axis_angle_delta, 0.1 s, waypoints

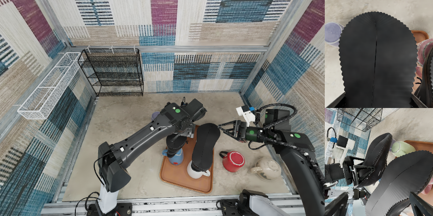R 261 -210 266, 47 78 -42, 20 -56 -81, 92. L 300 -29 208, 39 -10 -92, -26 -96 -1, 83. Camera -46 55 799, 63 -1 -77, -3 -100 -1

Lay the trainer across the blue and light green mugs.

right position: 0.0 0.0 -0.1; rotation: -0.10 0.39 0.91 0.3; gripper: 9.2
left position: 0.6 -0.8 -0.3; rotation: -0.59 -0.80 -0.07 1.0; gripper: 4.1
